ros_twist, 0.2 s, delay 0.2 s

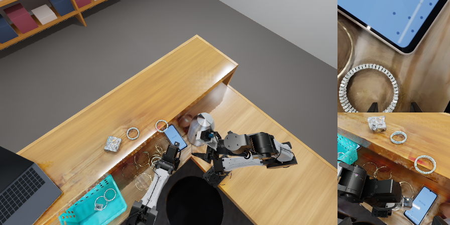R 146 -204 386, 72 47 -52, 54 -84 -1, 79. L 221 -143 29, 16 -35 -92, -91 -41 0, 34. Camera 68 21 1092, 34 -30 -89, -67 -75 0

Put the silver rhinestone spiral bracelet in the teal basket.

right_twist: {linear: {x: 0.000, y: 0.000, z: 0.000}, angular: {x: 0.00, y: 0.00, z: 0.00}}
right_gripper: {position: 0.079}
left_twist: {linear: {x: 0.000, y: -0.005, z: -0.015}, angular: {x: 0.00, y: 0.00, z: 0.00}}
left_gripper: {position: 0.034}
